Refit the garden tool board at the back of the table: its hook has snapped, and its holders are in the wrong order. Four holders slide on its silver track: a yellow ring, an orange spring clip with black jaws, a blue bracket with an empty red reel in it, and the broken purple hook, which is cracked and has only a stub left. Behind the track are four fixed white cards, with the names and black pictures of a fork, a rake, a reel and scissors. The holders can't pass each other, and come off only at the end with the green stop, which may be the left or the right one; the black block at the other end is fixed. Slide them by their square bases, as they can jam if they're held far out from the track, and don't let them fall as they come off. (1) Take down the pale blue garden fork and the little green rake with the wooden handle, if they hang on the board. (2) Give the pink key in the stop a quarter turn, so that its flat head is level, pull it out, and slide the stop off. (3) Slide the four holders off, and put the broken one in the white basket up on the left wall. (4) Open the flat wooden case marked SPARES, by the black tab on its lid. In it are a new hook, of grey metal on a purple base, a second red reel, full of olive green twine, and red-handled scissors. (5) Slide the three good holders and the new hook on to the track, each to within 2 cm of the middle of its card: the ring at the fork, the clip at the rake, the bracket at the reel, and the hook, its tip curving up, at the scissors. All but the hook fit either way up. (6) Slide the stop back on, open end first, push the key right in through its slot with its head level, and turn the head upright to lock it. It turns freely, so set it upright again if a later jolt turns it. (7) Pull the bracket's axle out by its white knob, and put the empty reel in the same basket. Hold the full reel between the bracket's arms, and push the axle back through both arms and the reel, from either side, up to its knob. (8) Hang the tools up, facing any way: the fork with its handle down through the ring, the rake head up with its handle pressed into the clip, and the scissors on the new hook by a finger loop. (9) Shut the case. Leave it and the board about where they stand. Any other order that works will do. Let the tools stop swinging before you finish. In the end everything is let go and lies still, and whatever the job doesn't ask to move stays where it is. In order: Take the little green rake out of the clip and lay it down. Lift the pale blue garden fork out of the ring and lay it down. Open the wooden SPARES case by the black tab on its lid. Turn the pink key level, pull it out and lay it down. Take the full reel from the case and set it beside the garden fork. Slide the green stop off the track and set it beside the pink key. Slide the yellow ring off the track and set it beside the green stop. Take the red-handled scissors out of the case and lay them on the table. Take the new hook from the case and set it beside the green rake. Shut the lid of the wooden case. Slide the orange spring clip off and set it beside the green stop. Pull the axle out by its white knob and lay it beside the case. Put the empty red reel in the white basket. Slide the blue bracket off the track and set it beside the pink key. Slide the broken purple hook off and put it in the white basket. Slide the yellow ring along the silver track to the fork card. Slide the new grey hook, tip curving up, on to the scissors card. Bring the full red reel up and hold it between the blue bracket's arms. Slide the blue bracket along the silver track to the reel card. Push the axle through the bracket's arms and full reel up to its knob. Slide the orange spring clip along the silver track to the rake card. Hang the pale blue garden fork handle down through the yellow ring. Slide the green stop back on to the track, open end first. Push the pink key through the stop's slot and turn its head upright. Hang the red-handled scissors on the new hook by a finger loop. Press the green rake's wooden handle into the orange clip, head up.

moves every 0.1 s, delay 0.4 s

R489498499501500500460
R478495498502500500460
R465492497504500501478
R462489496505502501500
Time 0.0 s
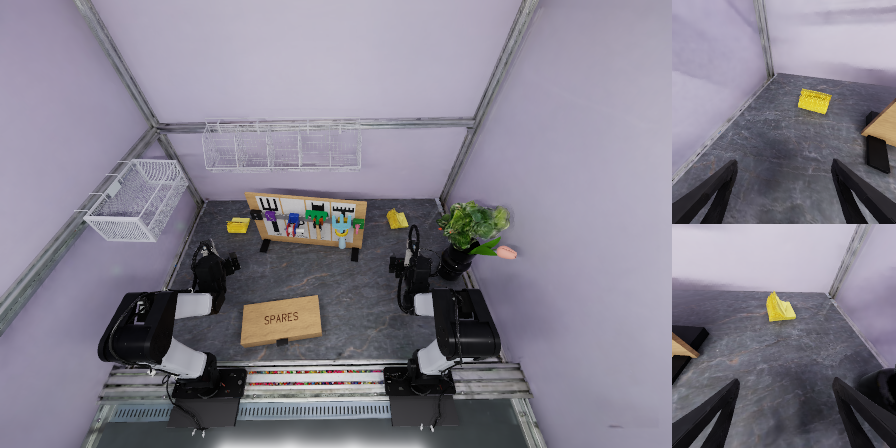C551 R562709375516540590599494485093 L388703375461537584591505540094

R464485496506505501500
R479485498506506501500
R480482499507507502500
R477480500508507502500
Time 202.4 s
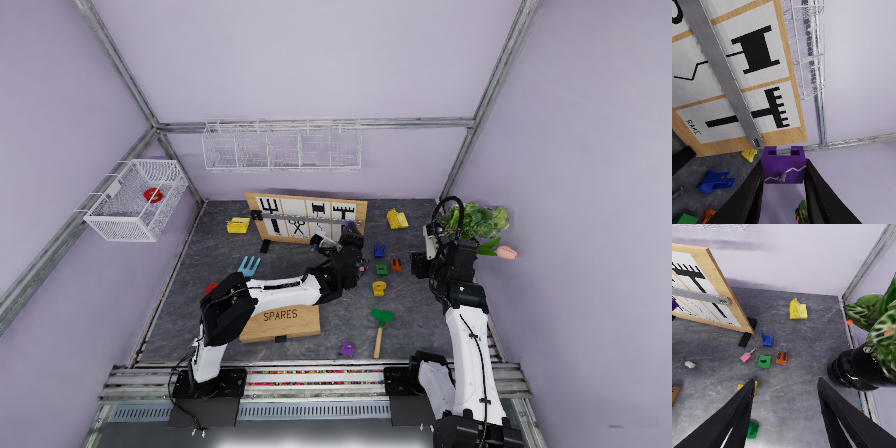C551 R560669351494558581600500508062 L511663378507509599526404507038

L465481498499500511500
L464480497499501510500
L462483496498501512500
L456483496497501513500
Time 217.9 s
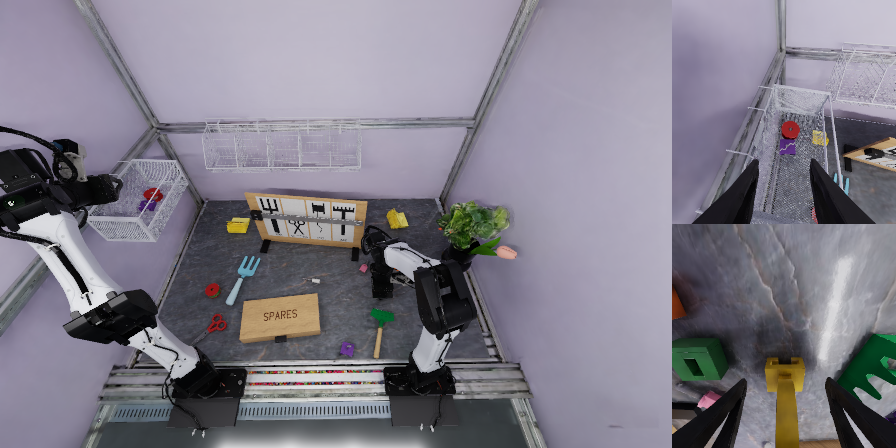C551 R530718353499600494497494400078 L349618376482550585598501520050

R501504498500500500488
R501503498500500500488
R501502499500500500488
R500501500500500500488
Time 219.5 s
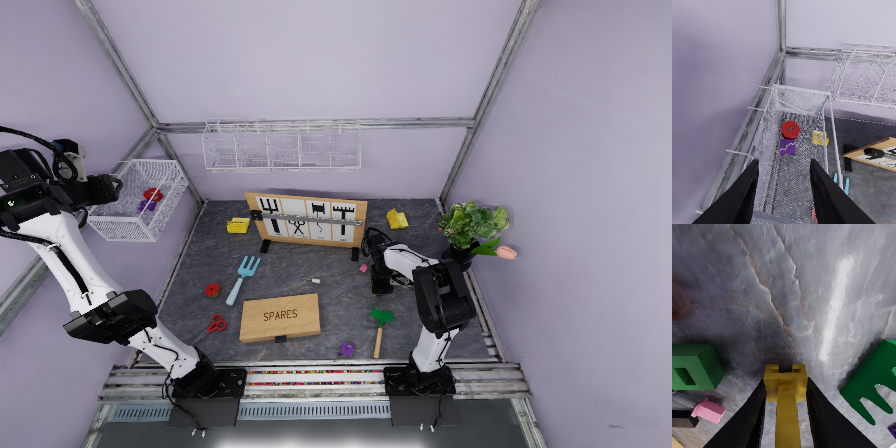C551 R531720353498600495497495400038 L349618376482550585598501520050

R500489499
R500478499
R500462502503500500500
R498448507507501500500
R496450515516501500500
R496460517521502499500
R496471518524502498500
R495477521526502497500
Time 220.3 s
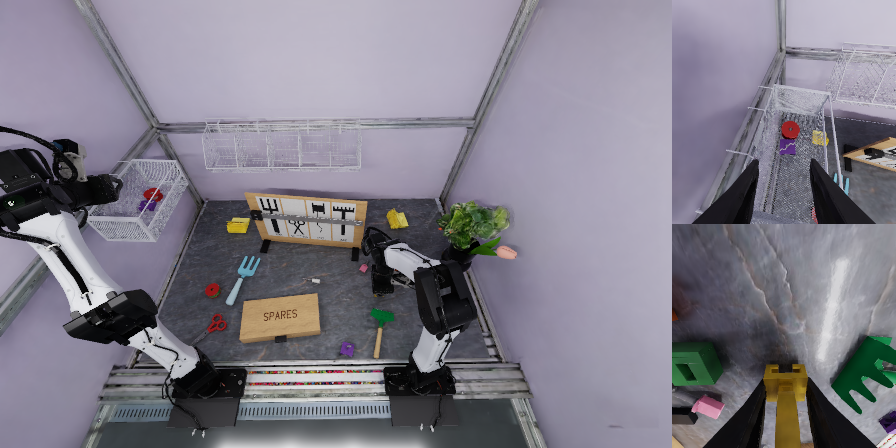C551 R531716352499600494497494400038 L349618376482550585598501520050

R495477526529503497500
R495474531531503498500
R495472533532504499500
R494470535533504499500
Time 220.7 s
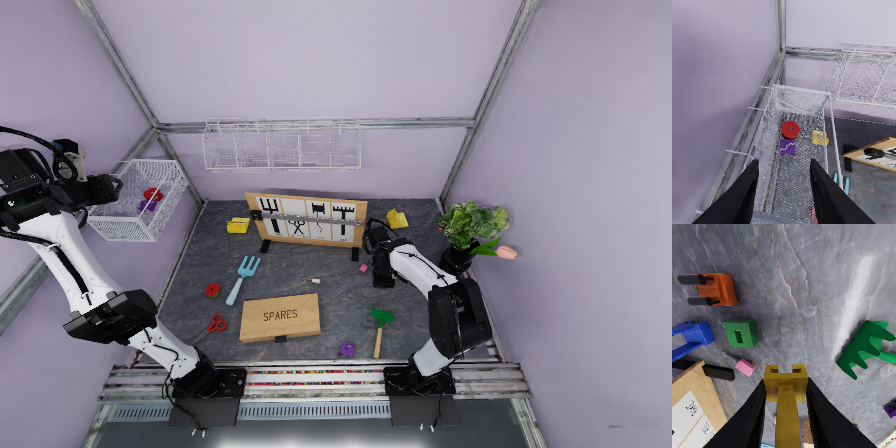C551 R530705355499599512496512401038 L349618376482550585598501520050

R493468536534504499500
R492466536535503500500
R493463536536504500500
R493461536536504501500
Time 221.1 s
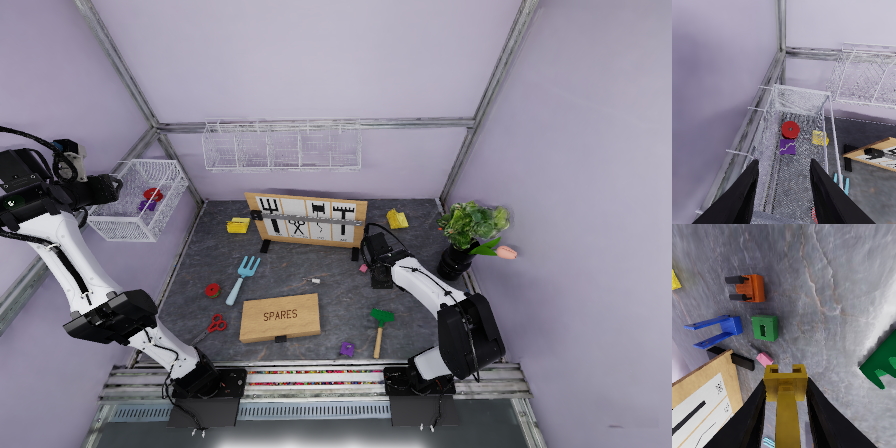C551 R529702359502594534496534406038 L349618376482550585598501520050

R492458536537504501500
R492456536537503501500
R491454535537503500500
R491451534538503501500
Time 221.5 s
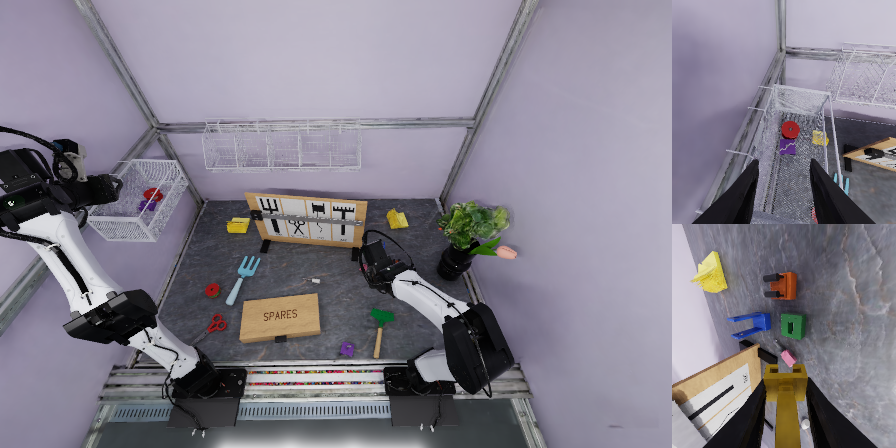C551 R528699365505582557496557418038 L349618376482550585598501520050

R491451533538503501500
R492454531538503501500
R491454530537503501500
R491450529538503501500
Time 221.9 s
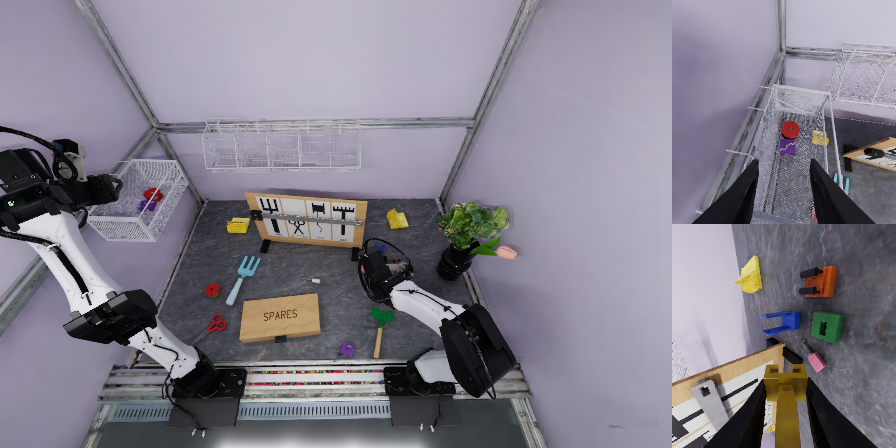C551 R526694371507564576496577436038 L349618376482550585598501520050

R490446527539502502500
R491444525540502503500
R493449517532502503500
R496453509524501504500
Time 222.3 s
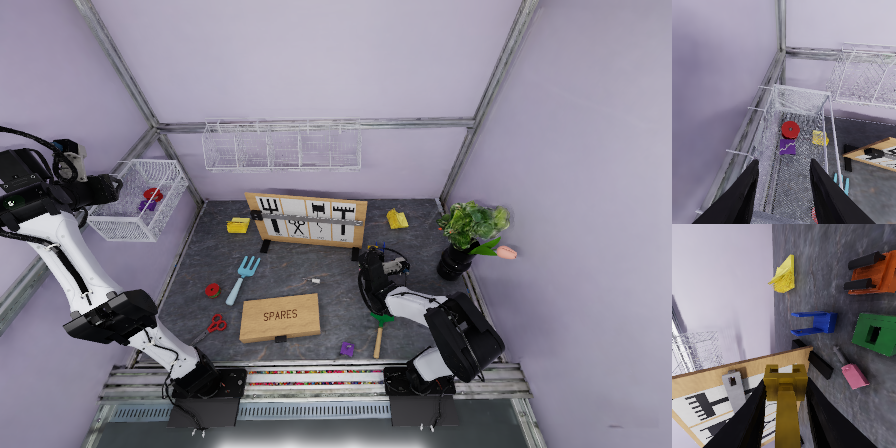C551 R525690377510542590498591458038 L349618376482550585598501520050

R498457504518501505500
R498467502513501504500
R498474501510501503500
R498478501508500503500
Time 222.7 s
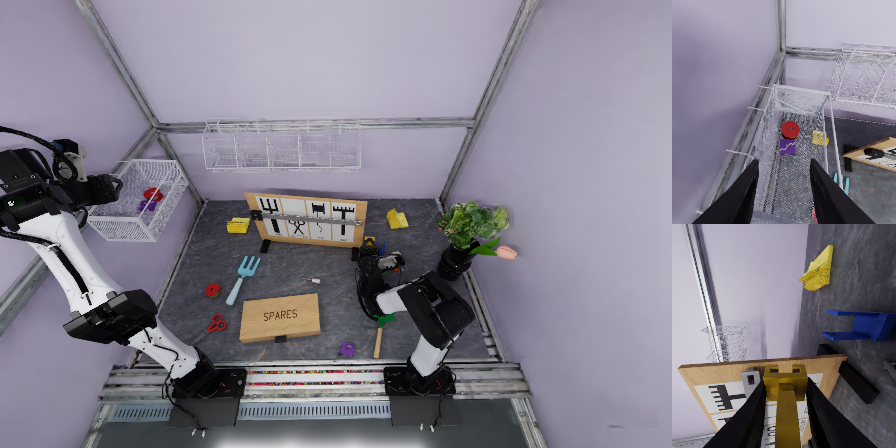C551 R523685383511519598500598481038 L349618376482550585598501520050

R497481501507500502500
R497485501505499502500
R497489501504499502500
R498492501
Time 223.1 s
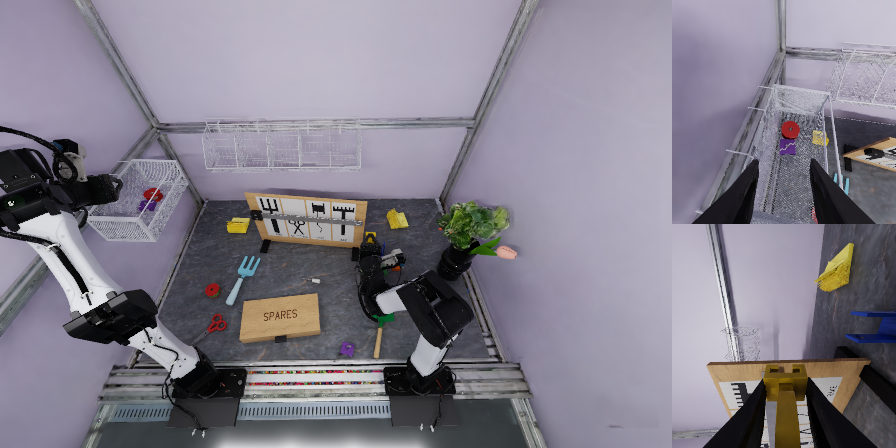C551 R523680384512511599498599490038 L349618376482550585598501520050

R499494501
R499497501
R499499501
hold
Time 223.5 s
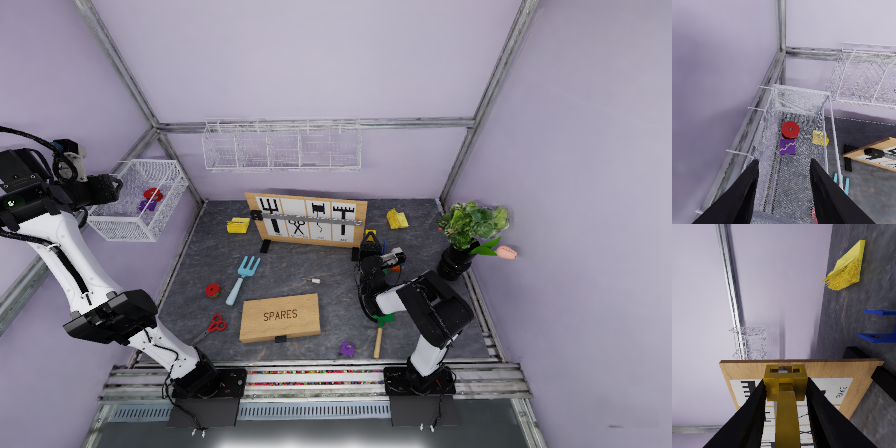C551 R523677384511506599497600494038 L349618376482550585598501520050

hold
hold
R504501509499500500508
R509501517
